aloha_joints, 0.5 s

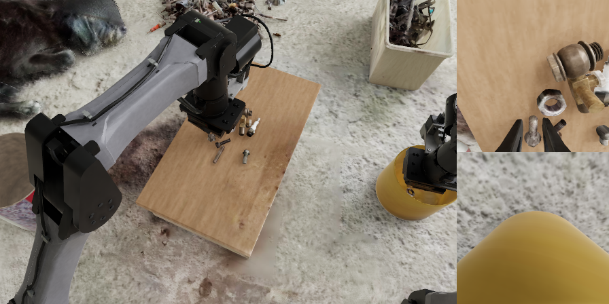R joints -15 90 55 -48 0 0, 273 -378 57, 11 -2 -99, -26 -97 0, 10. L joints -39 133 131 -86 1 -9, 356 28 132, 2 -2 -100, -49 -87 0, 23. Camera 2 -3 723, 46 1 -89, 0 -100 -1
[-0.672, 2.313, 2.291, -1.508, 0.010, -0.162, 0.25, -0.261, 1.565, 0.951, -0.832, 0.007, 0.001, 0.11]

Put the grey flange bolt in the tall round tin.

[-0.671, 2.343, 2.286, -1.507, 0.014, -0.169, 0.23, -0.260, 1.596, 0.946, -0.818, 0.006, 0.002, 0.05]
